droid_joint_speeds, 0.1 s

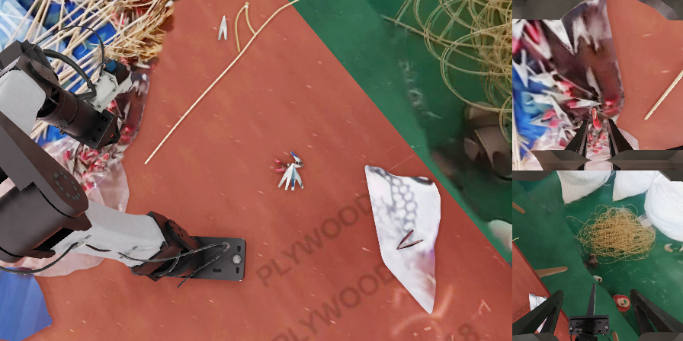R joints -14 76 99 -83 -7 -11, 276 -357 326, 51 -1 -86, -1 -100 0, 92. L joints 37 96 55 -50 -1 64, 212 472 30, -2 0 -100, -45 -89 1, 28. Camera 2 -4 844, 17 23 -96, 5 -97 -23

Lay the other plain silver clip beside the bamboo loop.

[0.00, 0.00, 0.00, 0.00, 0.00, 0.00, 0.00, -0.12, -0.28, 0.32, -0.44, 0.00, -0.11, 0.69]
